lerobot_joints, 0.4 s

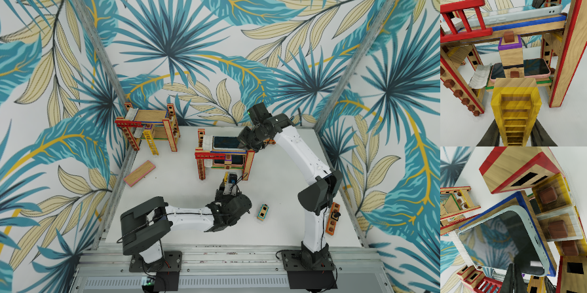R joints 29 116 127 -72 -15 63, 406 -38 248, 27 45 -85, -43 -73 -53, 0. L joints -68 94 46 13 -63 -24, 278 18 156, 96 -1 -27, -5 -99 -13, 31. Camera -114 65 896, 62 -2 -78, -1 -100 2
{"right_j1.pos": 28.8, "right_j2.pos": 116.5, "right_j3.pos": 127.1, "right_j4.pos": -71.8, "right_j5.pos": -14.6, "right_j6.pos": 62.6, "right_grip.pos": 0, "left_j1.pos": -68.4, "left_j2.pos": 93.5, "left_j3.pos": 45.9, "left_j4.pos": 13.0, "left_j5.pos": -63.2, "left_j6.pos": -23.9, "left_grip.pos": 34}

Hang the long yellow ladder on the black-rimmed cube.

{"right_j1.pos": 29.0, "right_j2.pos": 116.9, "right_j3.pos": 126.1, "right_j4.pos": -73.2, "right_j5.pos": -14.2, "right_j6.pos": 63.2, "right_grip.pos": 0, "left_j1.pos": -64.9, "left_j2.pos": 97.2, "left_j3.pos": 48.8, "left_j4.pos": 18.2, "left_j5.pos": -61.4, "left_j6.pos": -15.9, "left_grip.pos": 0}
